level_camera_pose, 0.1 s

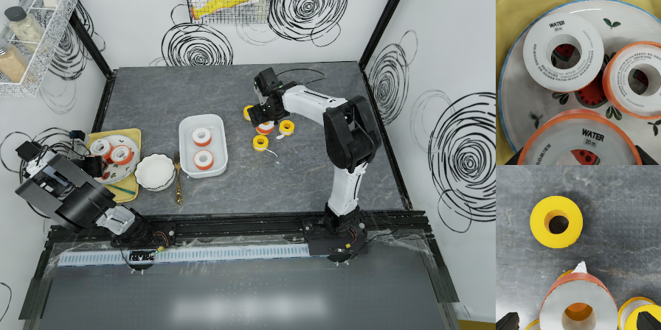R 62 757 594, -16 90 41, 93 -1 37, 90. L -517 771 399, -1 84 54, 100 -2 4, 71. Camera 841, 0 89 46, 100 0 0
R516689399484590541593499537090 L371693350499584554600498504071

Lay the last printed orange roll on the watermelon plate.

R516692398484590541593499537090 L370695350499584554600499504030
